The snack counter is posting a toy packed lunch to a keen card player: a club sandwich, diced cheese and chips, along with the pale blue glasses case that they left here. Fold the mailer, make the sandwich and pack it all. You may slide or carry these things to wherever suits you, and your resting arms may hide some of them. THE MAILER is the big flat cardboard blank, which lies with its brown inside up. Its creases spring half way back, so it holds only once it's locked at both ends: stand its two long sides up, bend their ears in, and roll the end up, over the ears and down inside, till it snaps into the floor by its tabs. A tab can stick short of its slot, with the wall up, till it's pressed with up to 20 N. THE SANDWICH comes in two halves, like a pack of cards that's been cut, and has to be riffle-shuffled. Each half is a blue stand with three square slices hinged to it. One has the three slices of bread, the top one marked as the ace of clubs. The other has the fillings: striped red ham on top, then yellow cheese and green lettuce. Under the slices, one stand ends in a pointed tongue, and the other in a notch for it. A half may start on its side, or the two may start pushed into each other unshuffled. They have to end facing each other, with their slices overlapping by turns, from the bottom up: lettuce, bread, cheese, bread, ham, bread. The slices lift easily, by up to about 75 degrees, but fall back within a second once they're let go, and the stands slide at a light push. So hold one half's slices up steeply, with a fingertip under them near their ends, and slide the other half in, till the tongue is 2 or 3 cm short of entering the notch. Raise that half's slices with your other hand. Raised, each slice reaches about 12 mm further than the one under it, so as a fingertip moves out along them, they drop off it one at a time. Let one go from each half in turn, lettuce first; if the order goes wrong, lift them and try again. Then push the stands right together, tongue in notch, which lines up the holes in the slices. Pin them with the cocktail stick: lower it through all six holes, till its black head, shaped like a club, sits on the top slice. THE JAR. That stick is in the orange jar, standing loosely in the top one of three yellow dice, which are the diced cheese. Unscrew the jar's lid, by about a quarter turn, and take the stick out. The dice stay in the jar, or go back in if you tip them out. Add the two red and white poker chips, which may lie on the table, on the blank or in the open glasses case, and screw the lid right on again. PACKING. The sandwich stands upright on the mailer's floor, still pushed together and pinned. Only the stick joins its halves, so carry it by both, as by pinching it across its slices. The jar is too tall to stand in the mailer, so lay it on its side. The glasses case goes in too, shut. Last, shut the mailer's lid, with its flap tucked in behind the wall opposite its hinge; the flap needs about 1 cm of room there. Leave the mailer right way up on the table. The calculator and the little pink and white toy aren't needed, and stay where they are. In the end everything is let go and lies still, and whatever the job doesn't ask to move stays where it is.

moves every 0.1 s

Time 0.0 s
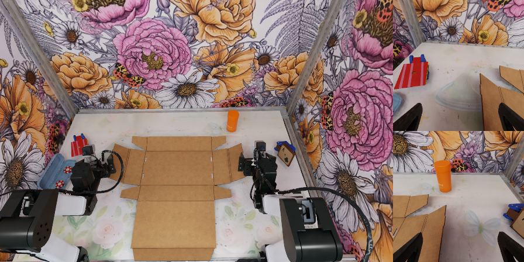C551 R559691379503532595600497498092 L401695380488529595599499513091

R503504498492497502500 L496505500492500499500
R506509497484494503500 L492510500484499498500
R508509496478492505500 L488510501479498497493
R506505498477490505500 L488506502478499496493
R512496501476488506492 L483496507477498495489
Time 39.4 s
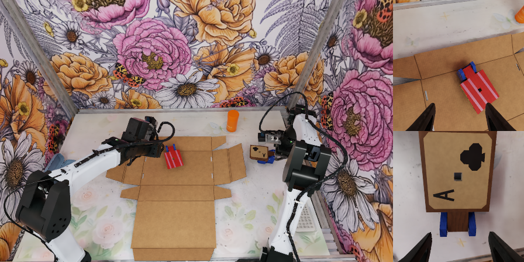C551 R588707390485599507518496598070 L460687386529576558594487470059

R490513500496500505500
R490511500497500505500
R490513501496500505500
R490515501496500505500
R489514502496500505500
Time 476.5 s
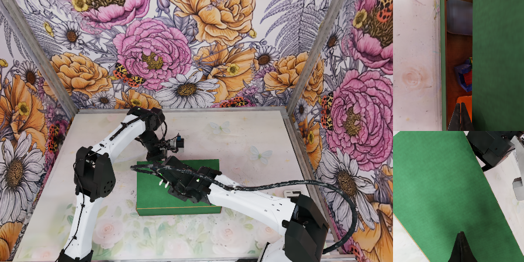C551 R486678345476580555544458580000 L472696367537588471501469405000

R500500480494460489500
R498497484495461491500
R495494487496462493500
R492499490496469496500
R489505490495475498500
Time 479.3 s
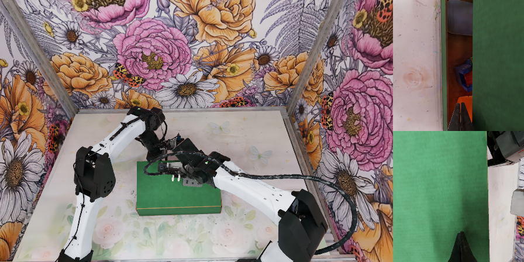C551 R494679354478584550510451587000 L472696368537588472501469405000

R498500498
R490502491497495502500
R486503487496493503500
R482506481493489504500
R475510470489484505500
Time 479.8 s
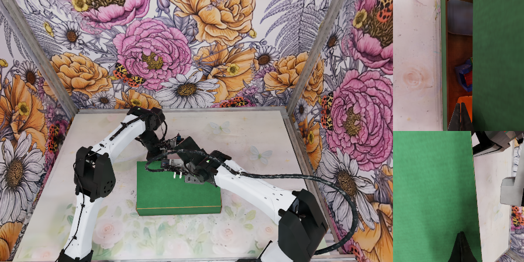C551 R496679357482582554512448584000 L472696368537588472501469405000

R472511464487481505500
R474511466487482505500
R477510469489484504500
R481510472490486503500
R482509473490486502500
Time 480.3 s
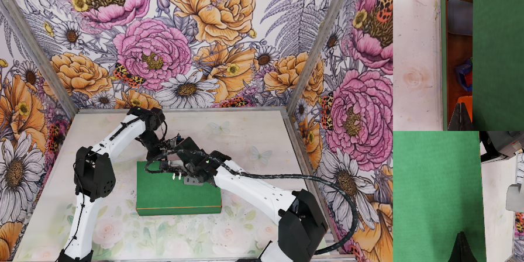C551 R494679355478584550511451586000 L472696368537588472501469405000

R483509473491487502500
R483509474491487502500
R483509474491487502500
R483509474491487502500
R483509474491487502500
R483509474491487502500
R483509474491487502500
R485508477492488503500
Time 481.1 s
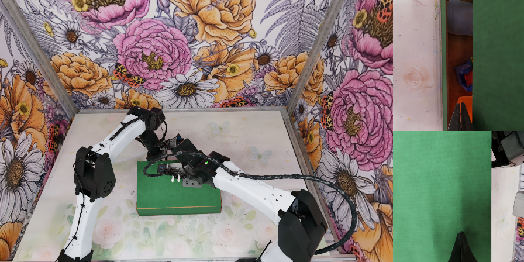C551 R492680352475585547506453588000 L472696368537588472501469405000

R489507483493492503500
R493505488494495502500
R495505490495496502500
R495504491495496502500
R495504492496497502500
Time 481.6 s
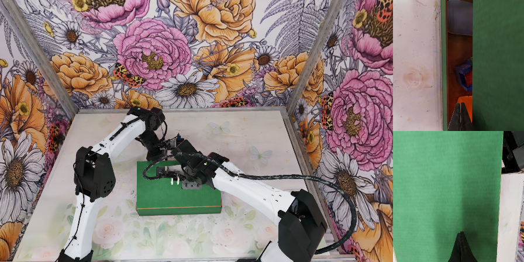C551 R491680350474586544503455589000 L472696368537588472501469405000

R495504492496497502500
R495503493496497502500
R495504493496497502500
R495503493496497502500
R495503493496497503500
R495503493496497503500
R495503493497497503500
R495503494497497502500
R495503494497497502500
R495503494497497502500
R495503494497498503500
R495511495495498501500
